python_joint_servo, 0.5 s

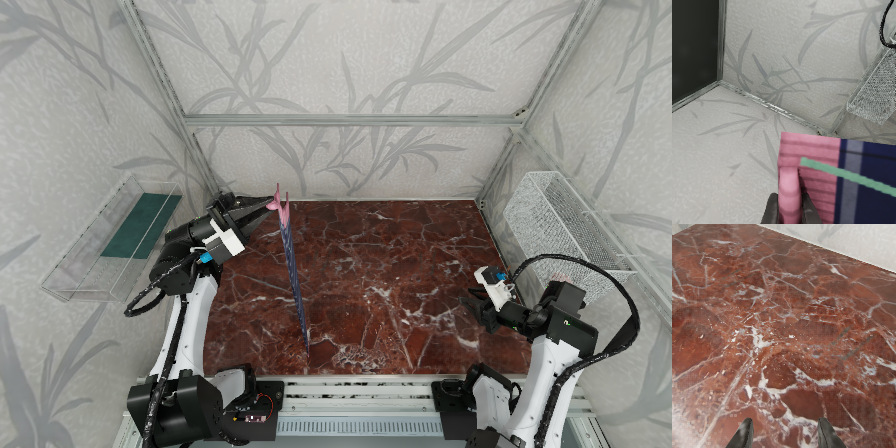R joints -37 43 51 -75 -54 -61, 187 -274 232, 67 51 -54, 59 -80 -1, 36. L joints 10 67 64 80 72 -7, 226 174 528, 22 -93 29, -31 -35 -89, 12. Camera -114 49 887, 63 1 -77, 1 -100 -1
right.servo_j([-0.641, 0.756, 0.889, -1.303, -0.942, -1.070])
right.gripper.move(0.036)
left.servo_j([0.166, 1.177, 1.109, 1.402, 1.260, -0.125])
left.gripper.move(0.012)

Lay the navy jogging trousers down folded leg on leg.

right.gripper.move(0.037)
left.servo_j([-0.218, 1.260, 1.052, 0.999, 1.171, 0.554])
left.gripper.move(0.000)
